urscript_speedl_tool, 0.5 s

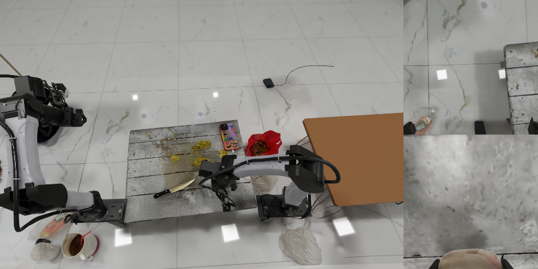R 89 921 270, 0 100 1, -100 0 -7, 47. L -491 653 448, -1 89 46, 100 0 2, 92. Camera 956, 0 86 51, 100 0 0

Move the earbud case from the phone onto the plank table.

speedl(in_tool([-0.002, 0.000, -0.001, 0.00, 0.00, 0.01]), a=5) # right
rq_move(140) # right
speedl(in_tool([0.000, 0.000, 0.000, 0.00, 0.00, 0.00]), a=5) # left
rq_move(0) # left
